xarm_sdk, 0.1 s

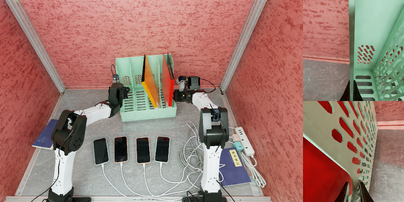R 568 -202 114, 56 51 -65, 32 -86 -40, 17. L 593 124 165, 94 9 -32, 10 -99 2, 2. Camera -148 -74 908, 65 1 -76, 0 -100 -1
right.set_servo_cartesian([567.7, -202.3, 113.5, -148.5, -40.4, -1.3])
right.set_gripper_position(153)
left.set_servo_cartesian([593.2, 123.6, 164.6, 175.7, -71.3, 9.8])
left.set_gripper_position(19)

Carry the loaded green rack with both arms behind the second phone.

right.set_servo_cartesian([565.0, -170.9, 114.4, -147.6, -40.2, -1.1])
right.set_gripper_position(102)
left.set_servo_cartesian([591.3, 152.0, 170.6, 174.9, -71.2, 10.4])
left.set_gripper_position(0)
